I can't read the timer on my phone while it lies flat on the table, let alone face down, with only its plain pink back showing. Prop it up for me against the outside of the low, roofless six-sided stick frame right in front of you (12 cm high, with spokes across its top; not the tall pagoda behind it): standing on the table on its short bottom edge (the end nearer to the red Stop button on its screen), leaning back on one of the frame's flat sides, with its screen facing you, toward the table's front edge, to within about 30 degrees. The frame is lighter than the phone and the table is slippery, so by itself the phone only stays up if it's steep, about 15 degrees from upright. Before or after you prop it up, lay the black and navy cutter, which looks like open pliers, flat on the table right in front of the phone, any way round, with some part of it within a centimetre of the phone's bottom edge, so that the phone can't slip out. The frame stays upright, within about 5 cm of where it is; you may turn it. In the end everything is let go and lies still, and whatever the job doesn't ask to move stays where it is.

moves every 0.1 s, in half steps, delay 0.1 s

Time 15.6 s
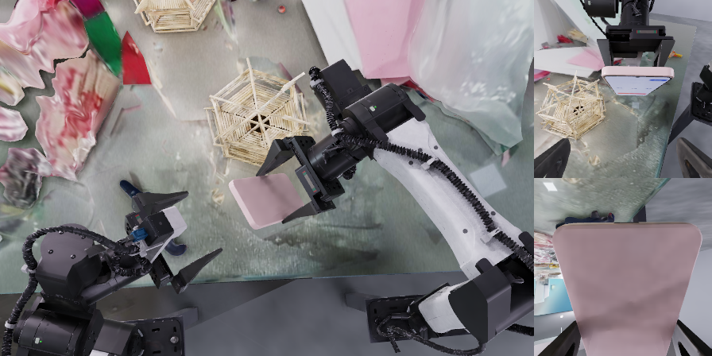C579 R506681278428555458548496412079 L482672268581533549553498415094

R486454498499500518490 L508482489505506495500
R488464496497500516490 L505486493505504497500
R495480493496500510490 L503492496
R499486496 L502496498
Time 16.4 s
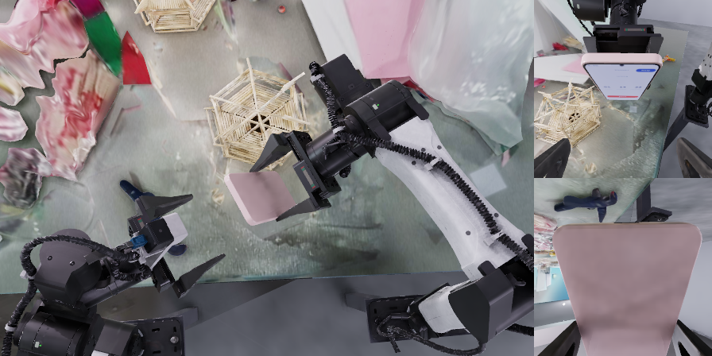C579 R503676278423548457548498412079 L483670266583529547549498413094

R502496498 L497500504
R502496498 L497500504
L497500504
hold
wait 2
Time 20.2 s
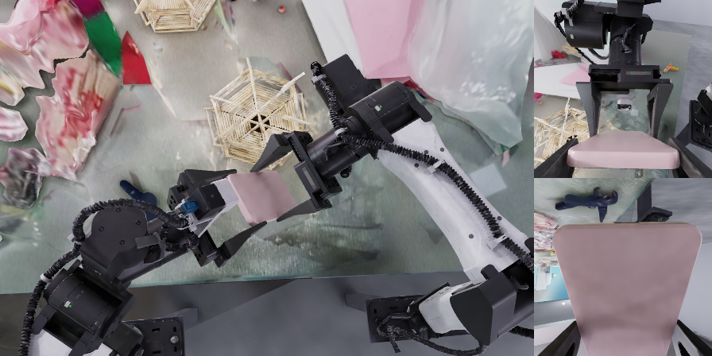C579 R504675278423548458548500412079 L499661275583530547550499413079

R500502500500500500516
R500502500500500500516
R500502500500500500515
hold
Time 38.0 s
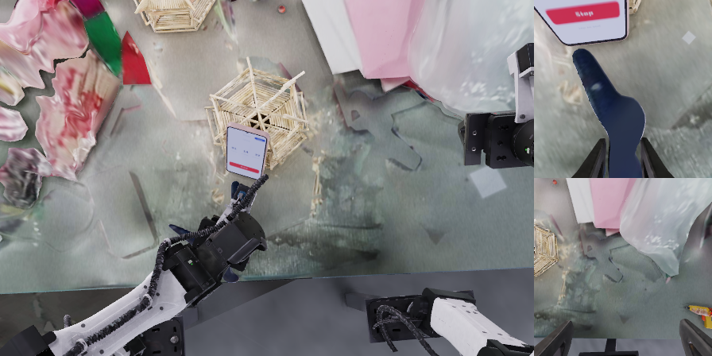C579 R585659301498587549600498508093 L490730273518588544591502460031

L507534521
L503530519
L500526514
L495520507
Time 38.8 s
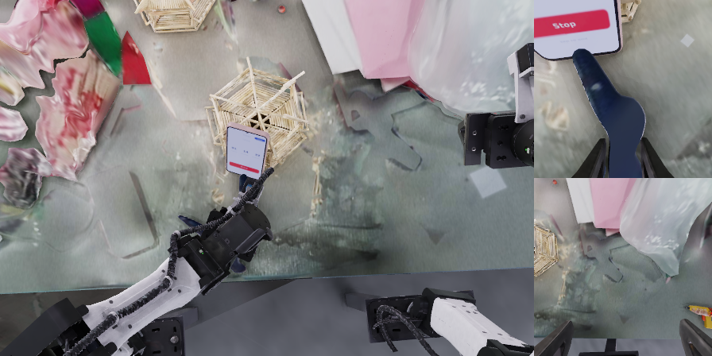C579 R585659301498587549600498508093 L493735278520587545591501459031

L487516494
L487516494
L489512494
L494506497
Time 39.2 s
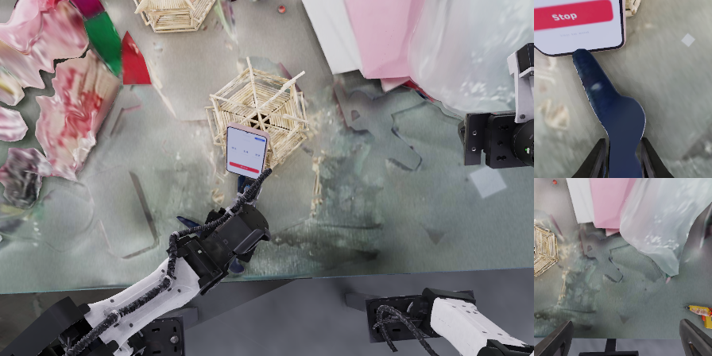C579 R585659301498587549600498508093 L492736277519587545591501459031

hold
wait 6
L496502499500500500520
L496502497500500500520
L496502497498500500518
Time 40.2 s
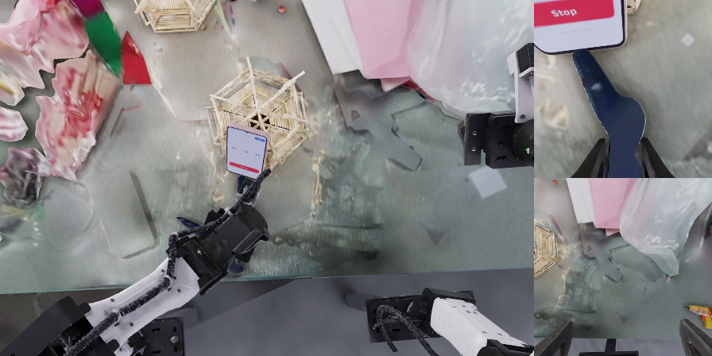C579 R585659301498587549600498508093 L492737277519587545591501459040

hold
L502486500
L502474498
L500440490
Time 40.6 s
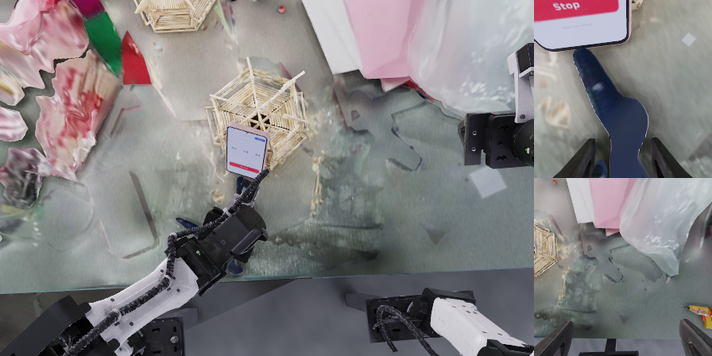C579 R585659301498587549600498508093 L491737277519587545591501459049

L500406486
L500370476
L497360465
L489390456
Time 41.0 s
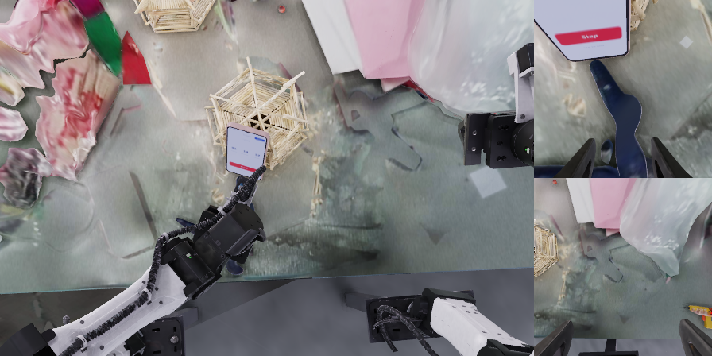C579 R585659301498587549600498508093 L491724276521586546591500459049

L483422455493498507500
L479460466493496509500
L483476479495496507500
L490480488
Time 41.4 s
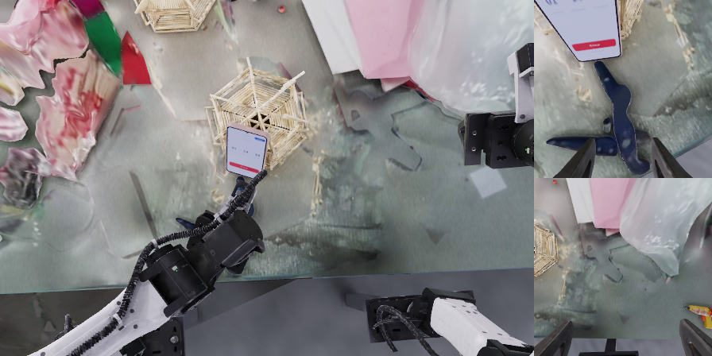C579 R585659301498587549600498508093 L490715272520588544591500458049

L499474494
L502472498504496499500
L504472499505496497500
L504472501505496497500
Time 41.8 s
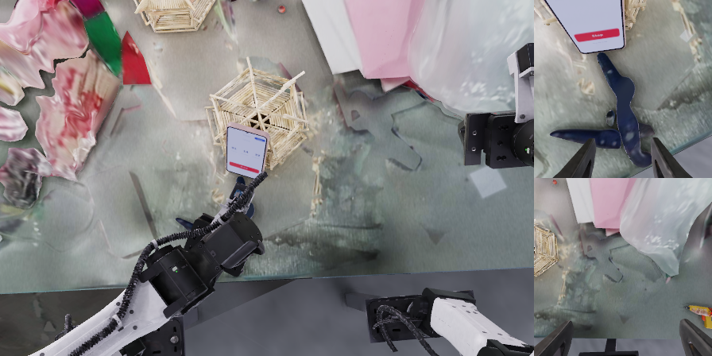C579 R585659301498587549600498508093 L489715270518589543591502458049

L504480501
L500492500
hold
hold
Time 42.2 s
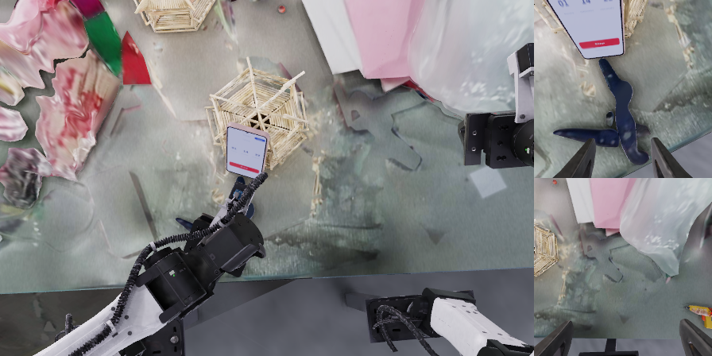C579 R585659301498587549600498508093 L489711271519587545591501459049

hold
hold
hold
hold
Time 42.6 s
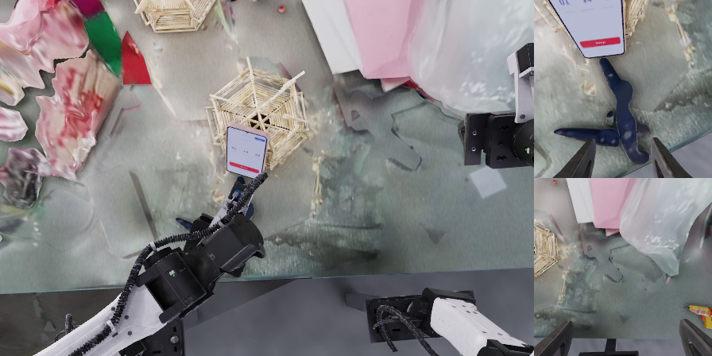C579 R585659301498587549600498508093 L489711270518587545591501460049

hold
hold
hold
hold
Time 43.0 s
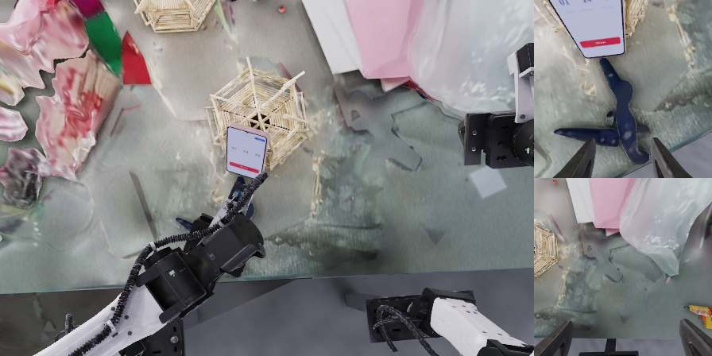C579 R585659301498587549600498508093 L489711270518587545591501460049

hold
hold
hold
hold
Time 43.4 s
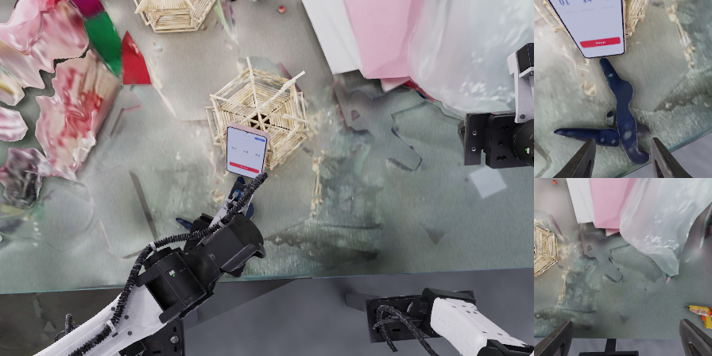C579 R585659301498587549600498508093 L489711270518587545591501460049

done
